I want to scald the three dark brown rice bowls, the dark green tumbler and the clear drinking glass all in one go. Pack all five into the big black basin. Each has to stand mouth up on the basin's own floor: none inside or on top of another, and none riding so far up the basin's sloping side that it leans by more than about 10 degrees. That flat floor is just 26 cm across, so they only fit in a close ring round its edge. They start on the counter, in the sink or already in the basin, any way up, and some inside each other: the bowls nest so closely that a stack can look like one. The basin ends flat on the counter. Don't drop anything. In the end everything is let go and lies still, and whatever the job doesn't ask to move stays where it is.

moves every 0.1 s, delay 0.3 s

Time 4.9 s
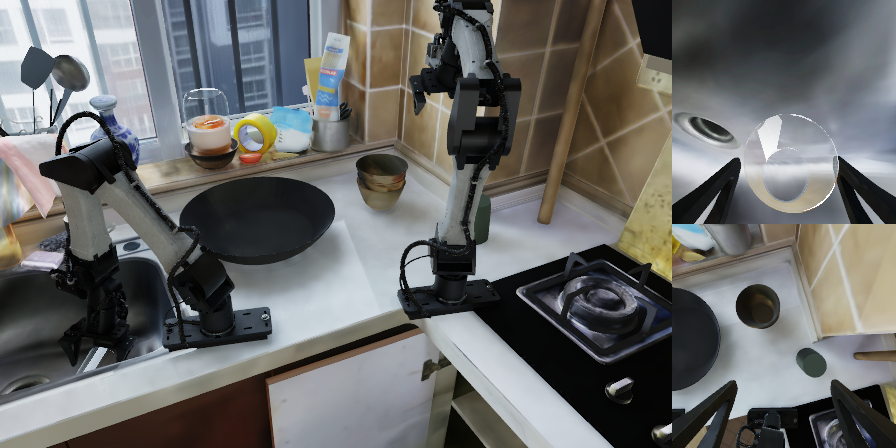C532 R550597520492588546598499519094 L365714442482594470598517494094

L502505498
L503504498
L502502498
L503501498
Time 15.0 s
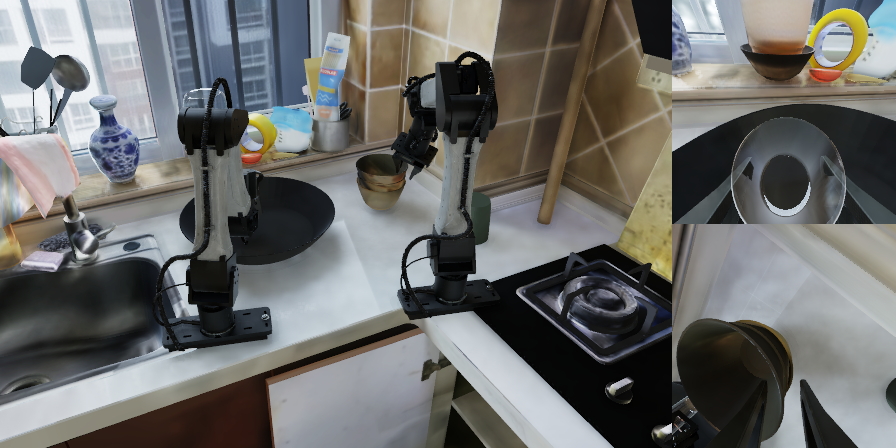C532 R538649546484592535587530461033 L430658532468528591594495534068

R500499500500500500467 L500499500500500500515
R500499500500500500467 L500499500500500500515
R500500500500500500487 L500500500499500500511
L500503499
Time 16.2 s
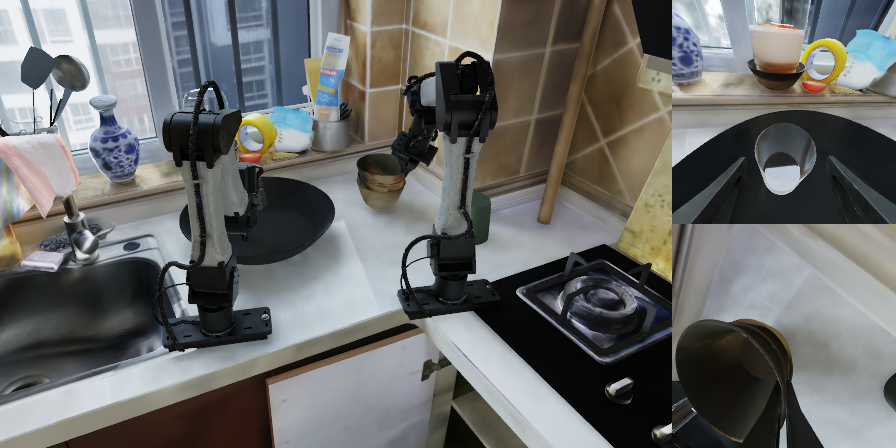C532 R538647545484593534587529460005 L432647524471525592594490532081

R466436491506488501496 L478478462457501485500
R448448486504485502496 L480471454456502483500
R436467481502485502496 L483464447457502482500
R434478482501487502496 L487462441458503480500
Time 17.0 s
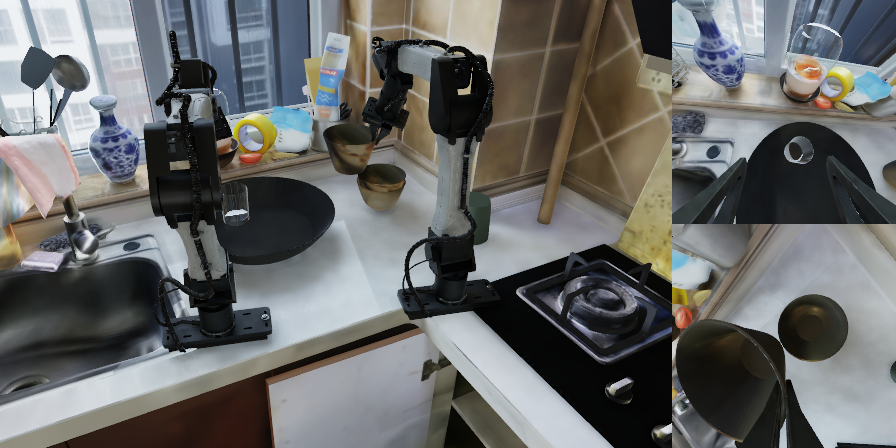C532 R515625541477592531593530481005 L416608514474560576588481544081

R437505504506494504496 L515509456473507486500
R437507507507494504496 L517513466480507490500
R440513511508494505496 L517514475485506493500
R443517513508495504496 L512510483489505496500
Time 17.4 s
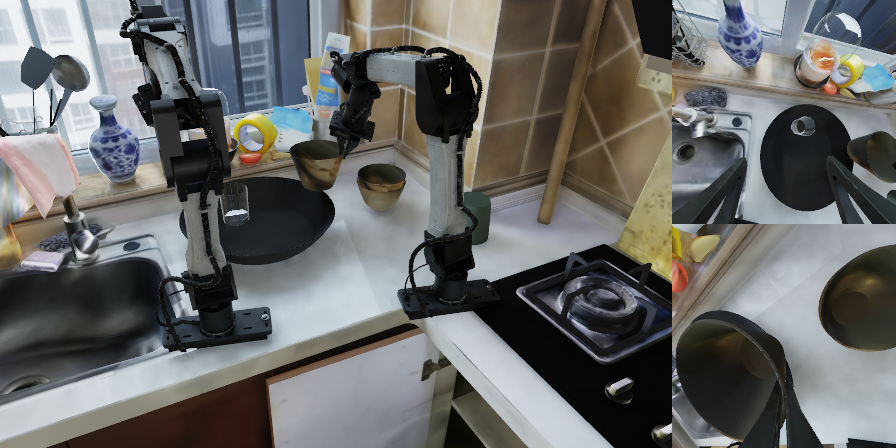C532 R496632534475594522596527491005 L410595504483580558584481551081

R453514516508496505496 L508506488492504497500
R460508517508497505496 L507505490494504498500
R473494518509499506496 L506504491495504498500
R482483518509501507496 L505503493496503499500
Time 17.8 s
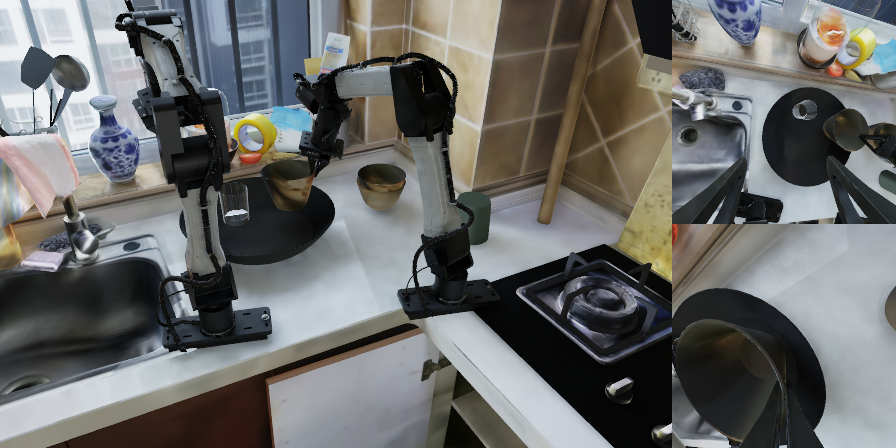C532 R479644532476595518597525500005 L413598499489586550584481551081

R487477517509501507496 L503502495497501499500
R489477516508501506496 L501501498
R490477514507501506496
R490477514507501506496
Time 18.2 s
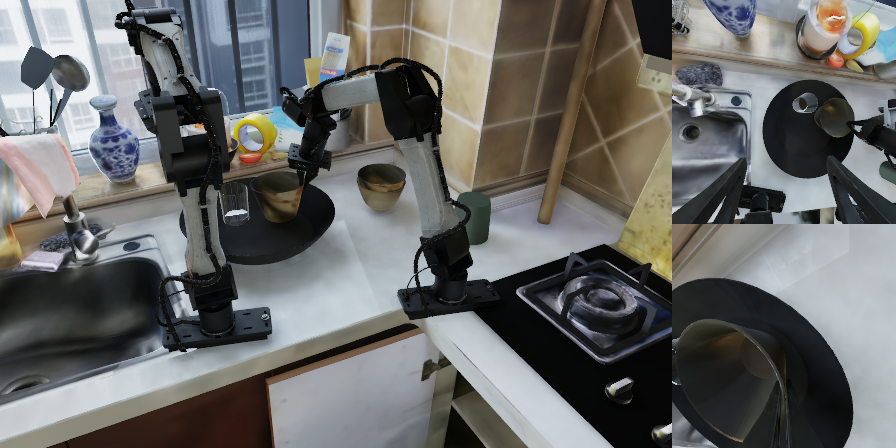C532 R473650532476595518597524503005 L414598497492588547586482548081

R492481511506501505496
R496487507504501504496
R499492504502501502496
R500493502
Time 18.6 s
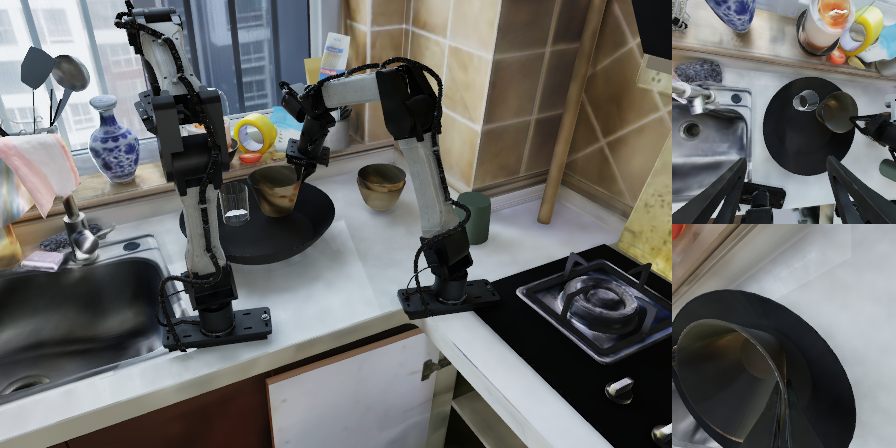C532 R471647534473594522596527504005 L414599496493589546586482549081

R500493501
R500494501
R501496500
R501496500
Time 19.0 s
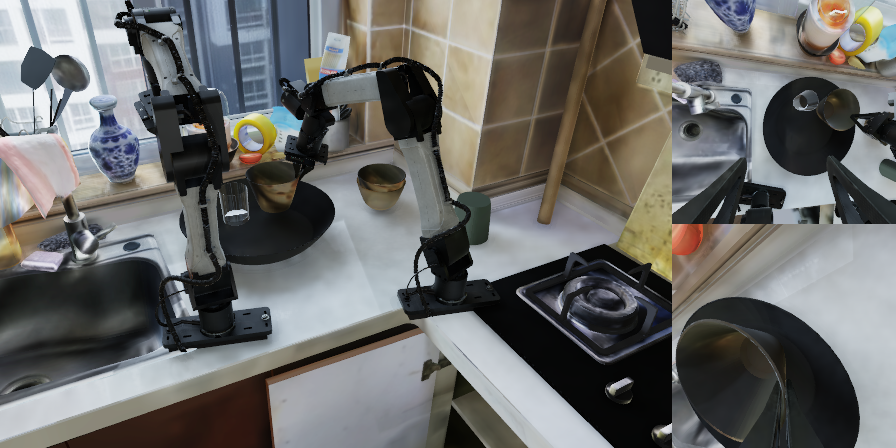C532 R470646536471593523596529504005 L414599496493589546586482548081

R501496500
R500496499
R500496499
R500496499
R501497500
R501498500
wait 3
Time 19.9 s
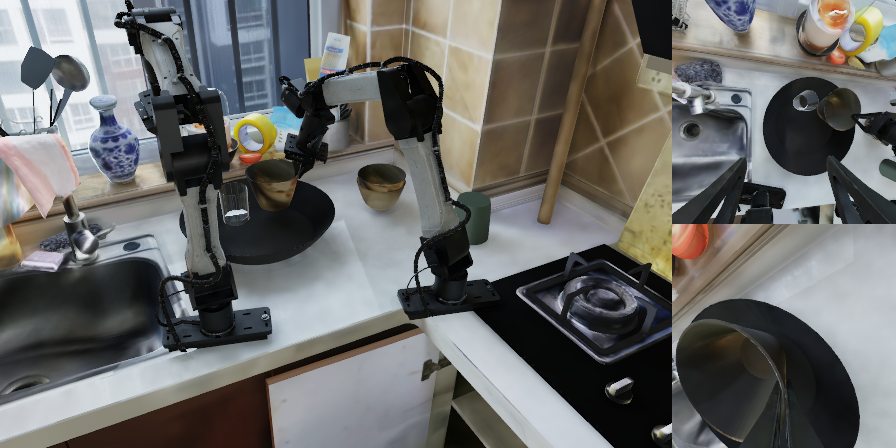C532 R470645536471593524596529504005 L414599496493589546586482548081

hold
R501508500
R502514500500500499496
R502516500
R503520499
R504523498
R504524497499499497496
R503521498
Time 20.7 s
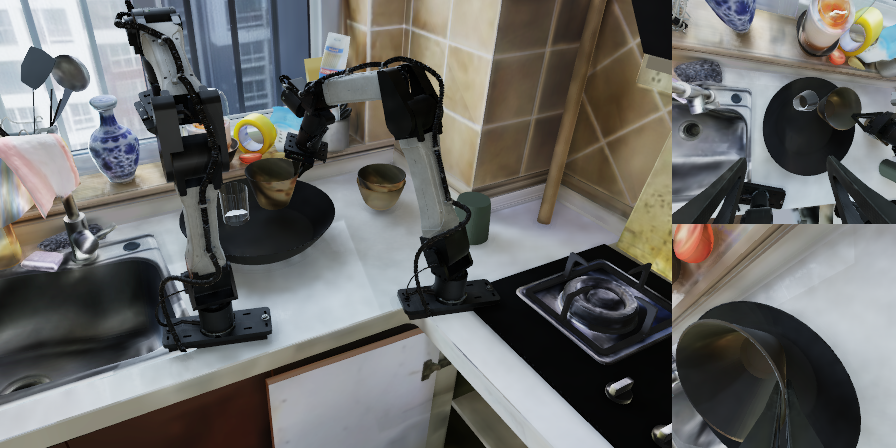C532 R470645536470592525595530504005 L414599496493589546585482549082

R501519499
R501519498
R501521498
R501523498498499498496
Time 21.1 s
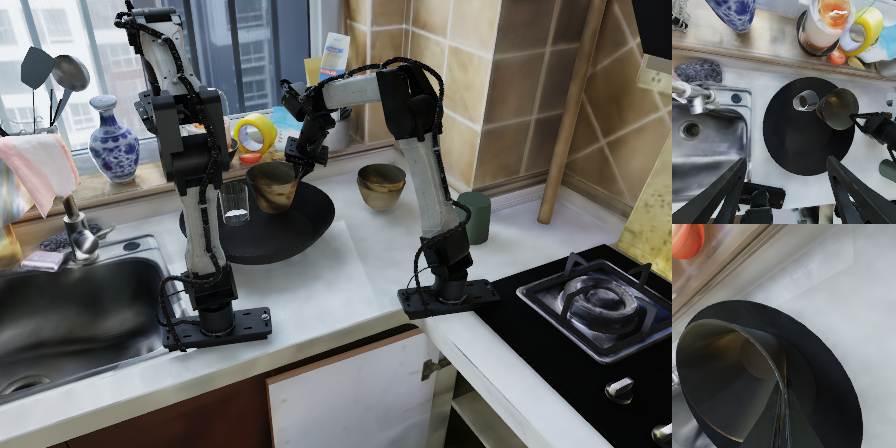C532 R470647536471592526595530504005 L414599496493589546585482549082

R501525498498499497496
R502526497498499497496
R503525497497499497496
R503525496497499497496
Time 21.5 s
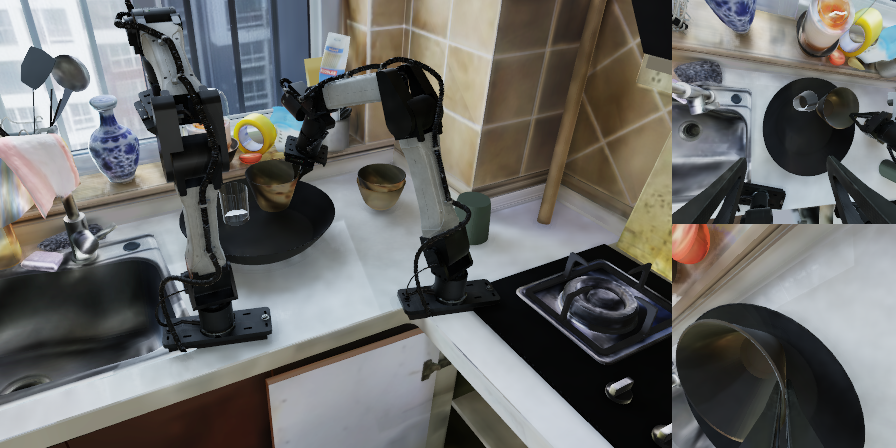C532 R469647537470591527595530504005 L414599496493589546585482549082

R503524496497499497496
R503524496497499497496
R503524496497499496496
R503521496497499497496
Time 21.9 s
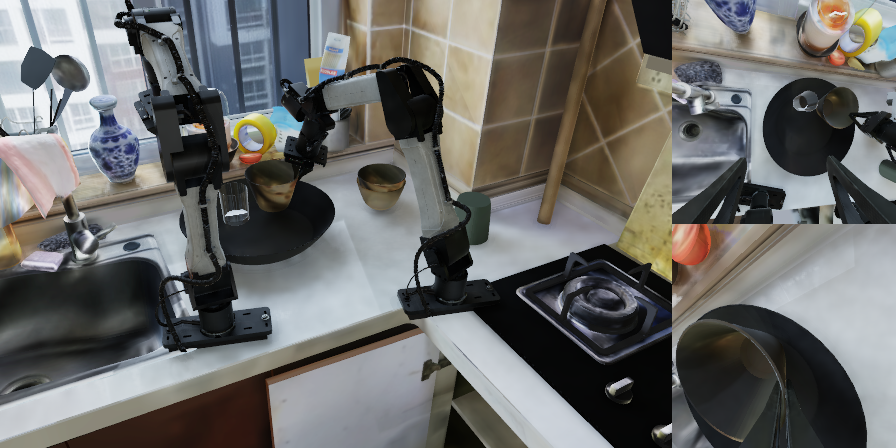C532 R469647537469591527595531504005 L414599496493588546585482549082

R501516498498499497496
R500514499498499498496
R500511499
R500506499
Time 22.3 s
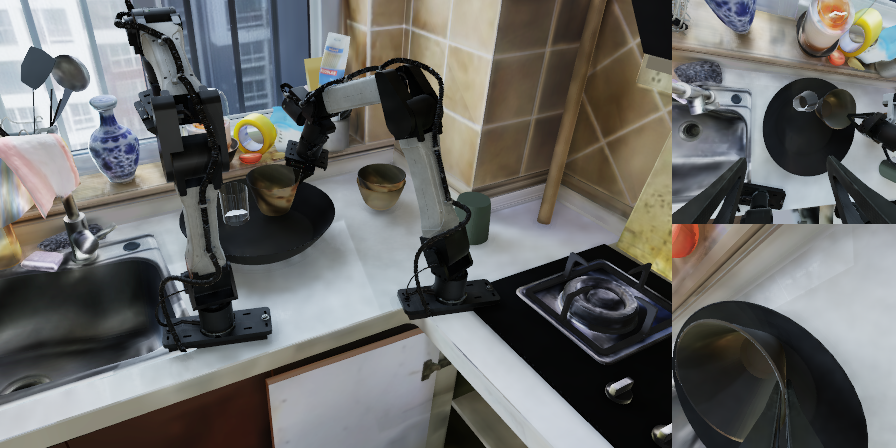C532 R470650537470592527595530504005 L414599496493588546585482549082

R501503499
R501502499
R501502499
R501502500
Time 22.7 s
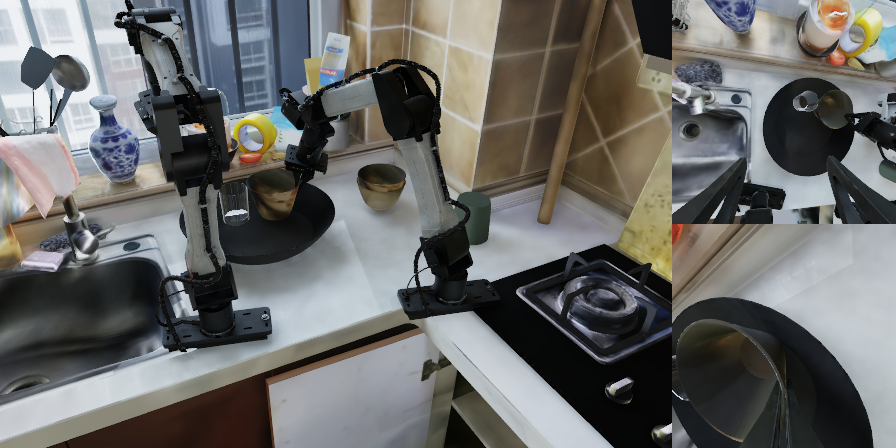C532 R470653536471592525596529504005 L414599496493588546585482549082

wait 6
R501500500500501499516
R501500500500501499516
R501500499500501499513
R502501498
R507489497
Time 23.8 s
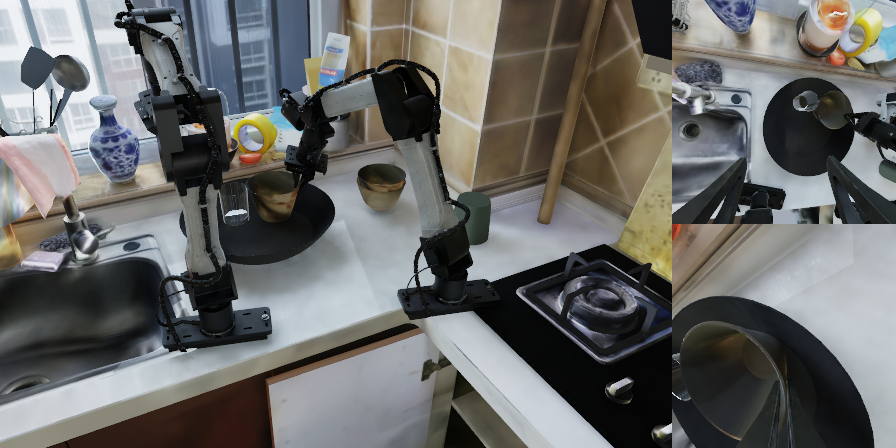C532 R470653537471592525596529505013 L414599496493588546585482549082

R511477497
R523470494501504497500
R533462490504506496500
R552462485508511494500
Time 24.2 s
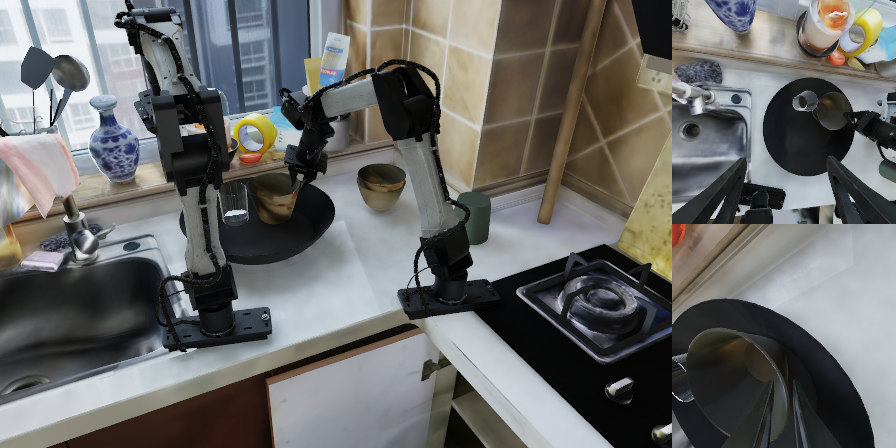C532 R470653537471592526596529504020 L414599496493588546585482549082

R568467480510514492500
R577478476509516490500
R577485478510517490500
R576489479510517490509
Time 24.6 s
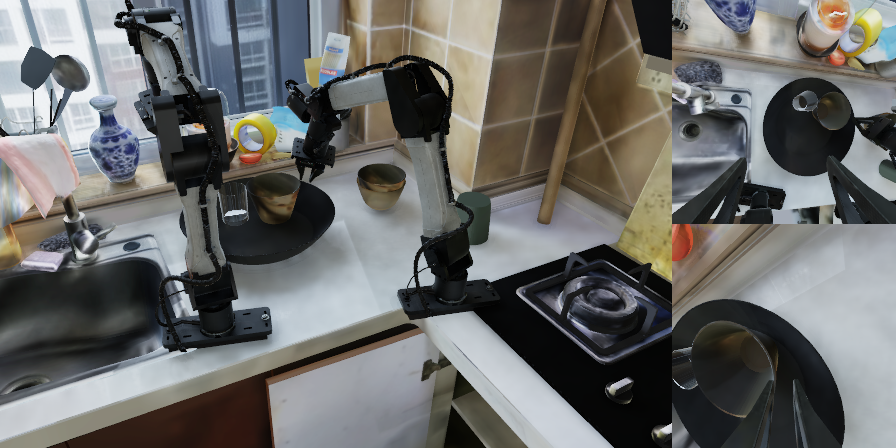C532 R478646534476592531597525502020 L414599496493588546585482549082

R575489480511516491509
R574487482512516492516
R574487481513516492512
R573489480513516491517
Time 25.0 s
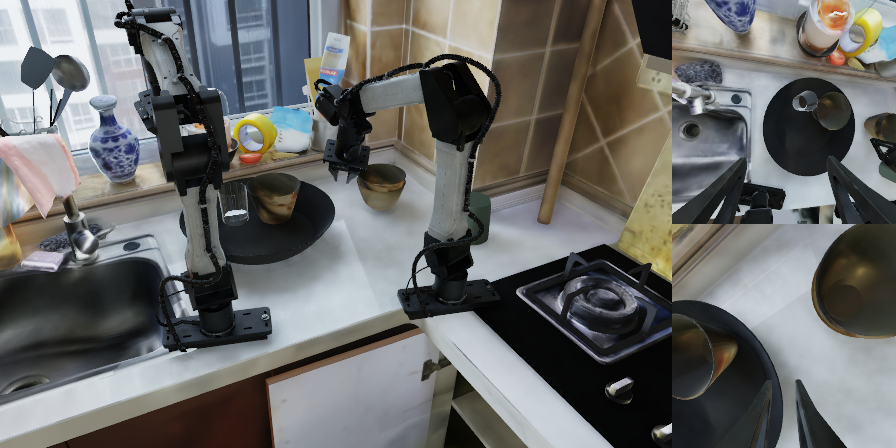C532 R501643526491591541598515490026 L414599496493588546585482549082

R572490479513516491512
R572492478513516490518
R573493477512515490512
R573496475512515488518
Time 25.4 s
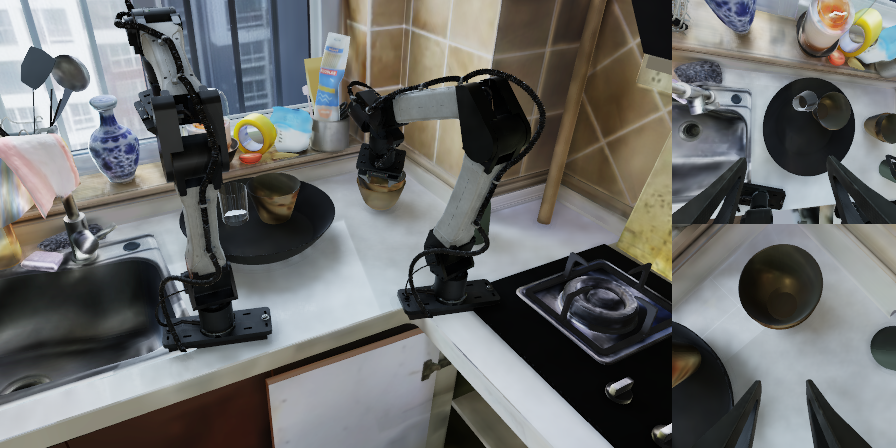C532 R523641519505586551597509476048 L414599496493588546585482549082

R572499474511514487513
R569506475511514486519
R567510477510514487512
R554512483509511488513
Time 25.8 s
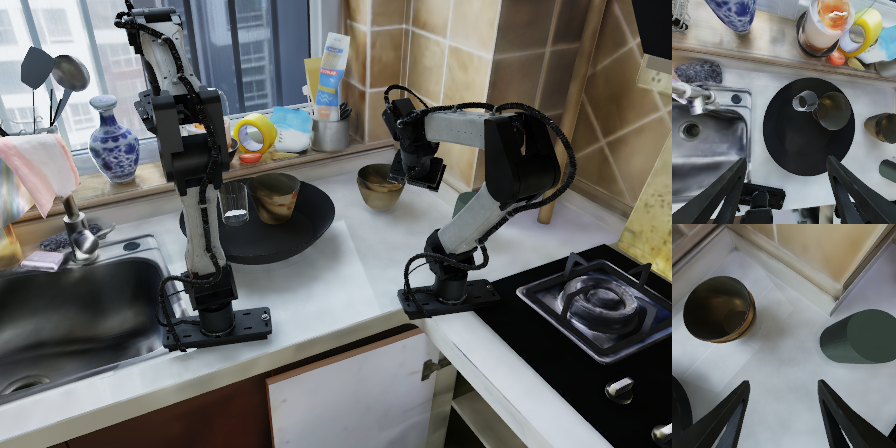C532 R545640512520578559591506460071 L414599496493588546585482549082

R542509488508508489507
R522503497506502492500
R511497501505500494500
R504495503504499496500
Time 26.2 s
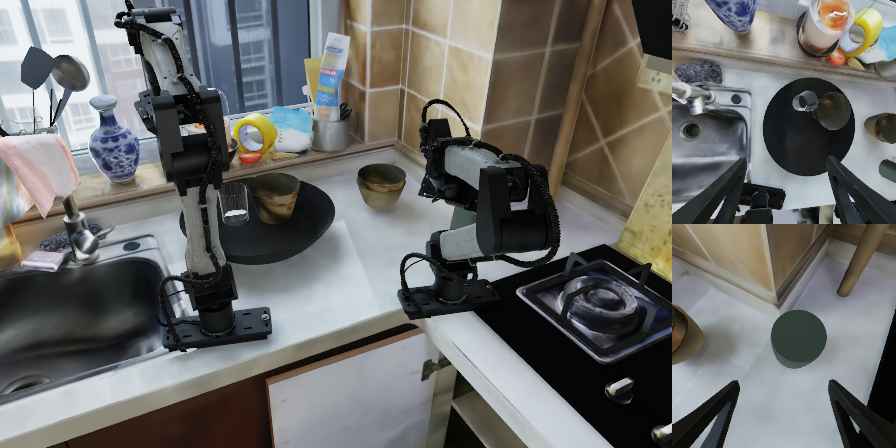C532 R565645504539569561583502445091 L414599496493588546585482549082

R502496502503499498500
R502497500503500498500
R502498500
R502499499
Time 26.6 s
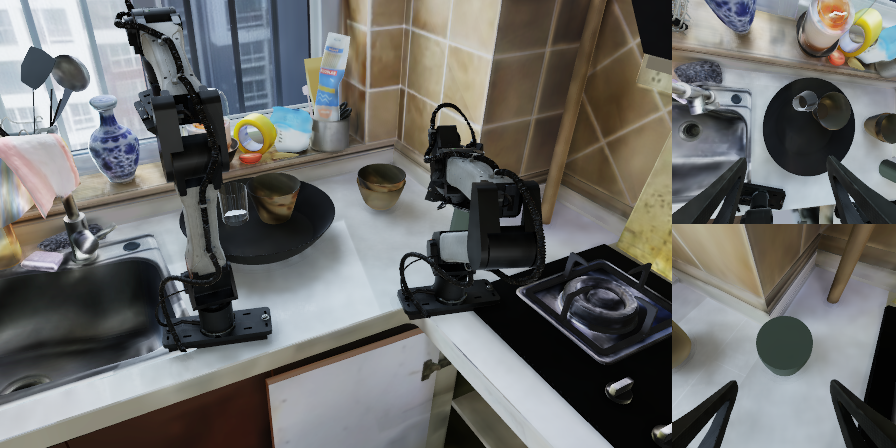C532 R569645504542566562583500444093 L414599496493588546585482549082

R502498500
R501498500
hold
hold
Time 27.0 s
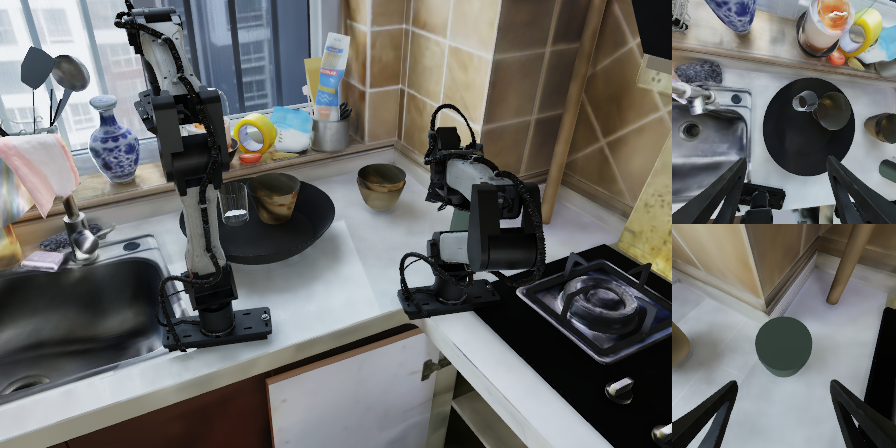C532 R569645504543565563583499444093 L414599496493588546585482549082

hold
hold
R505508507499499501500
R510515514
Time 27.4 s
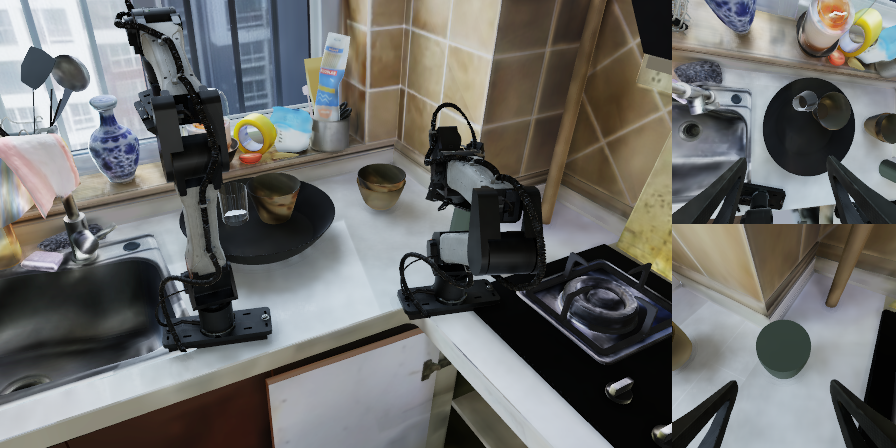C532 R569644504543563564583500444093 L414599496493588546585482549082

R512521521
R506520525501495503500
R500510525504493503500
R499507522505493503500
R498504521505494502500
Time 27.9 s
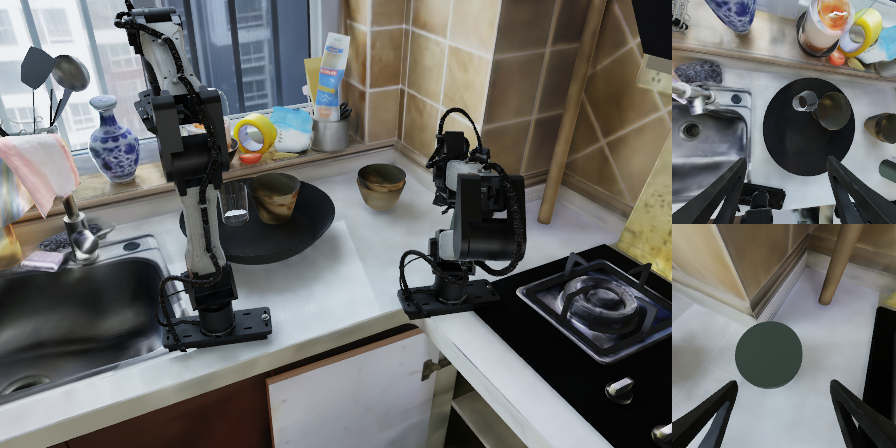C532 R575650505548565560580497440093 L414599496493588546585482549082

R499505519504495502500
R498505516503495503500
R498504514503496503500
R497504513503496503500
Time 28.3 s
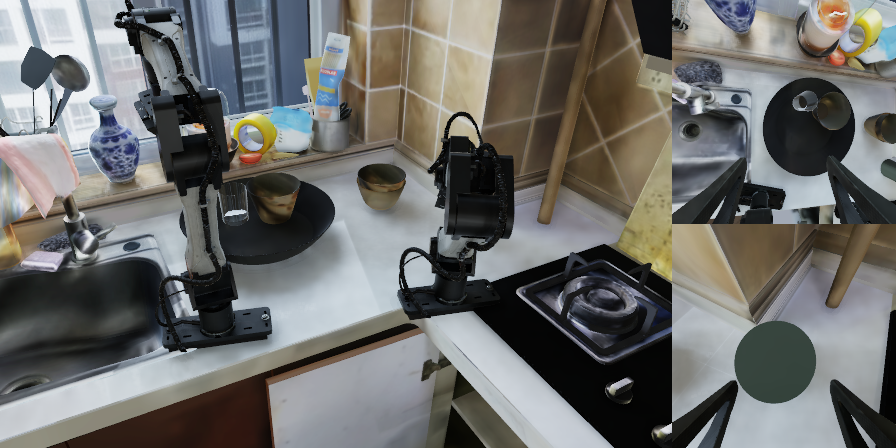C532 R577653510546564561581497441093 L414599496493588546585482549082

R497504513503496503500
R497504510502496503500
R497504509501496503500
R496504508501496503500
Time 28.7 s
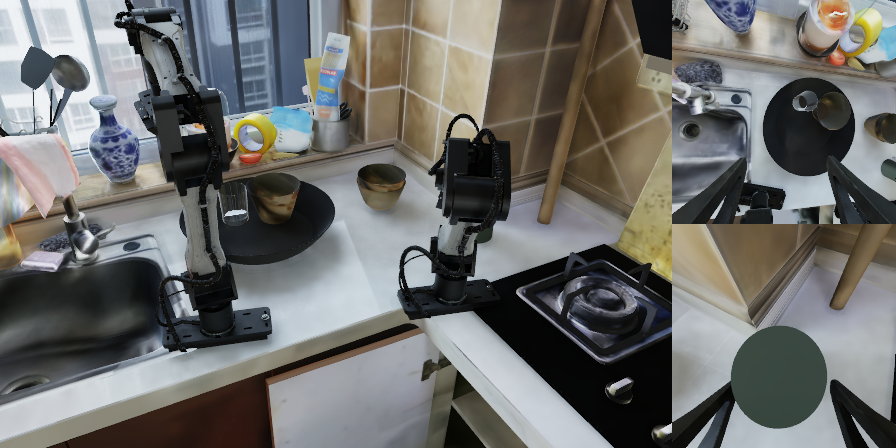C532 R578655513546564561581498442093 L414599496493588546585482549082

R495504507501496503500
R495503506501496503500
R494502505501496503500
R494503504501497503500
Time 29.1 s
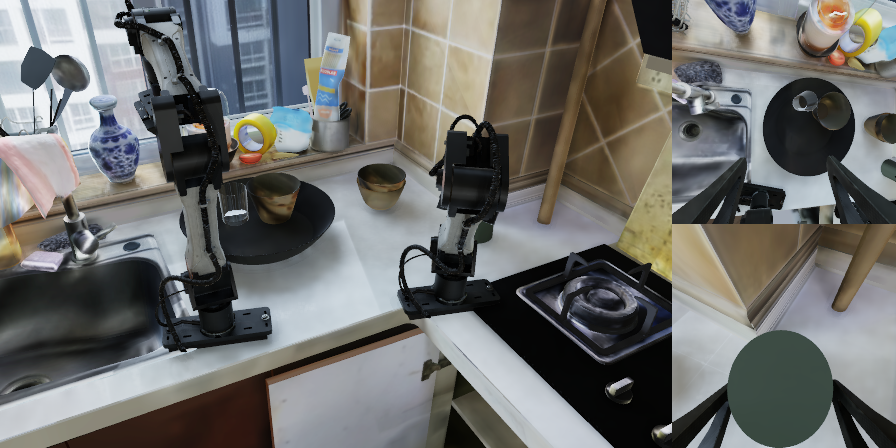C532 R579656514546564562581498442093 L414599496493588546585482549082

R494503504500497503500
R494503503500497503500
R494503503500497503500
R496501502501498502500
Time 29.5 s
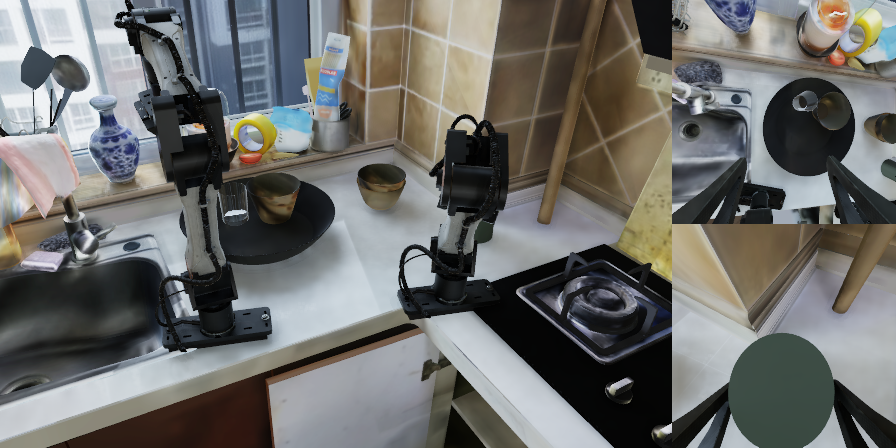C532 R579656515546564562582498442093 L414599496493588546585482549082

R497500502
hold
hold
hold
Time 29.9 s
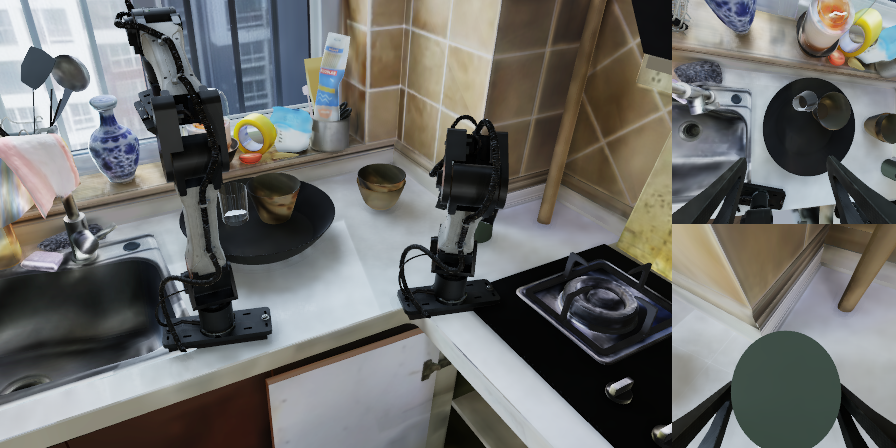C532 R578657515543564563583500444093 L414599496493588546585482549082

R496494494
R492488488
R489479480
R487474475
R491475473496503500500
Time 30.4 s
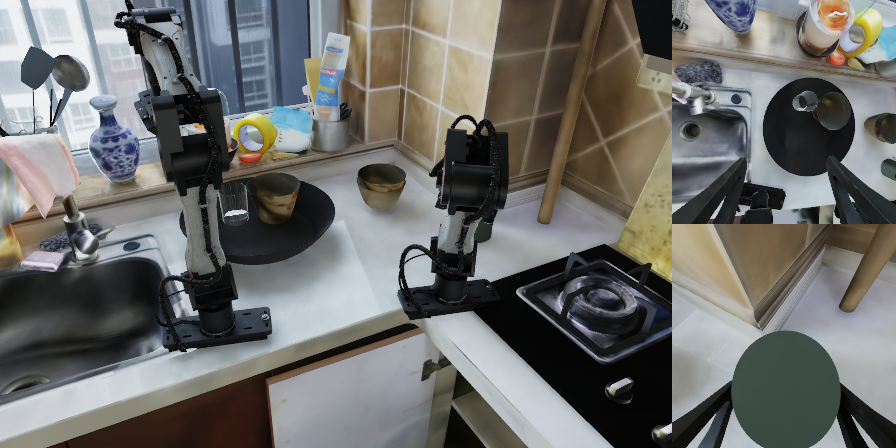C532 R577656515542564564583500445093 L414599496493588546585482549082

R495474475495505499500
R501483480495506499500
R505491484496506499500
R507494488497506498500
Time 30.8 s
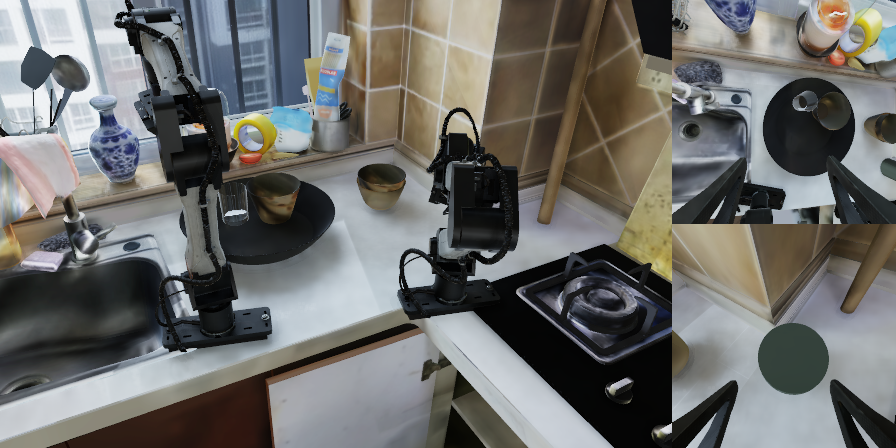C532 R571649511538563568586503449093 L414599496493588546585482549082

R507492492498505498500
R512496501500505498500
R516501509501505498500
R519505517503504498500
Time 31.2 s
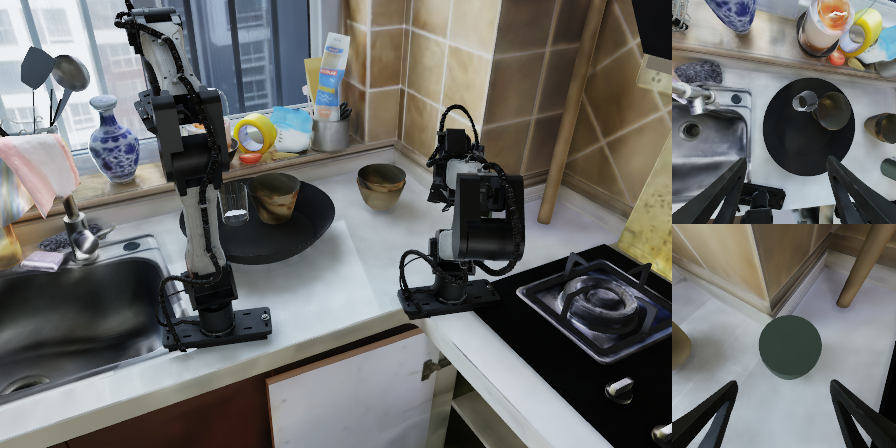C532 R570648508538566565585502448093 L414599496493588546585482549082

R516509522503501498500
R510509520503498498500
R506507518504497498500
R506505517504497498500
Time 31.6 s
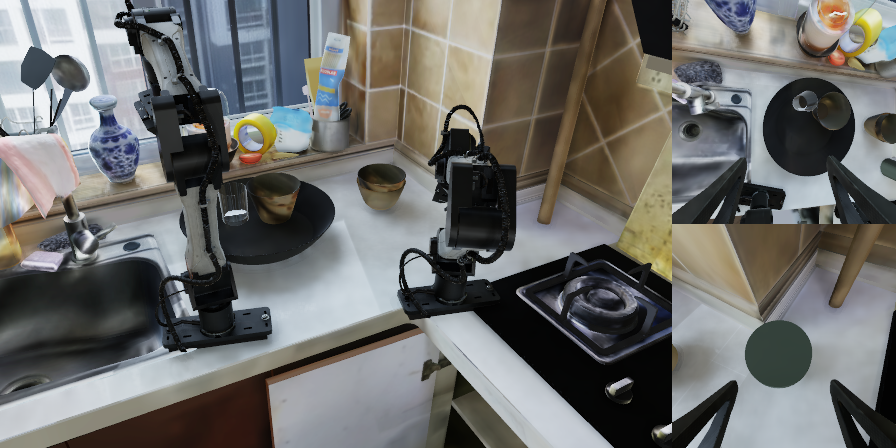C532 R575650509543566562582501443093 L414599496493588546585482549082

R506505515504498498500
R505505512503498499500
R504504510503498499500
R504504509502498499500
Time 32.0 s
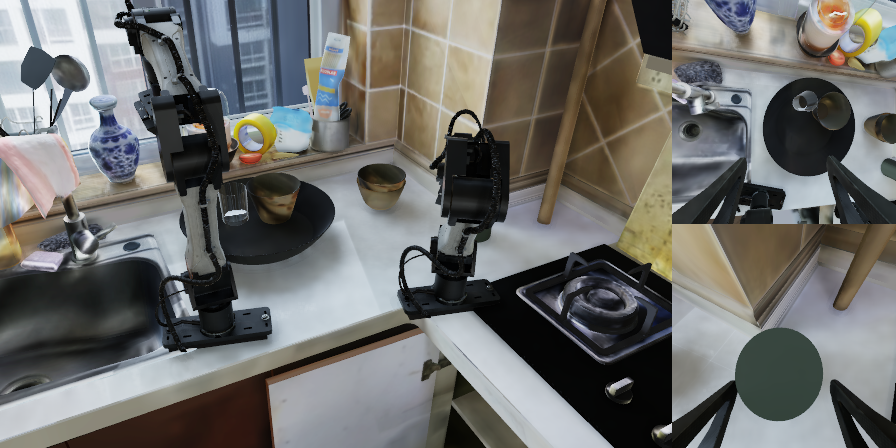C532 R577654514543566562582500443093 L414599496493588546585482549082

R503505508
R502505506
R502505505
R502505504
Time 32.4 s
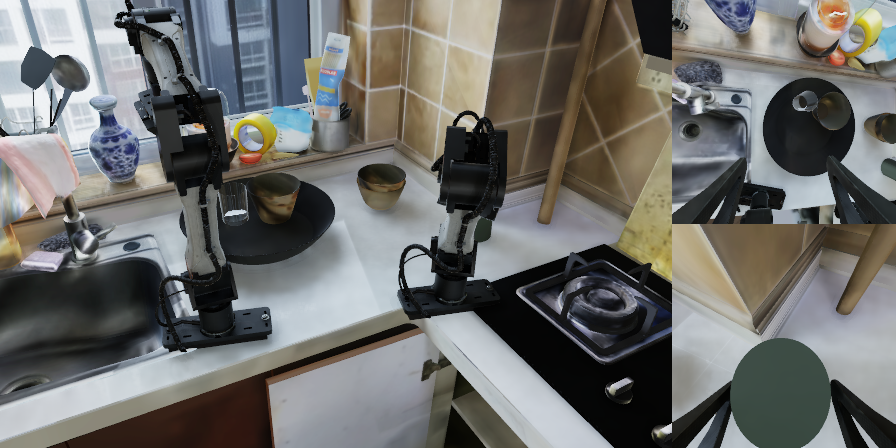C532 R579655516543565563582501443093 L414599496493588546585482549082

R502505502
R501504501
R500503500
R500503500
